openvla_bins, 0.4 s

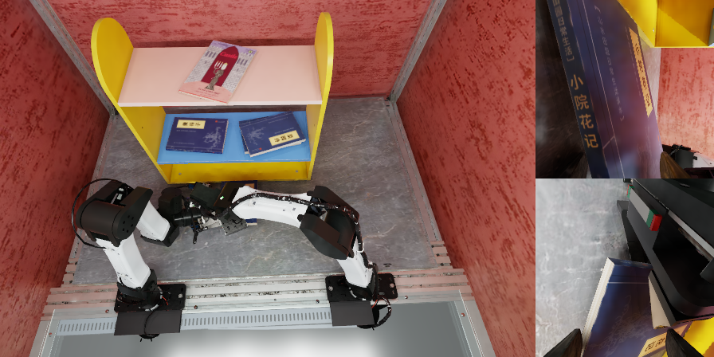R -112 117 909, -7 21 98, -37 -91 17, 62. L -136 105 959, 91 -11 41, 30 -50 -81, 54. Camera 919, -2 -49 -87

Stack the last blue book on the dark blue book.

128 129 127 126 128 128 168 128 127 128 129 134 125 48
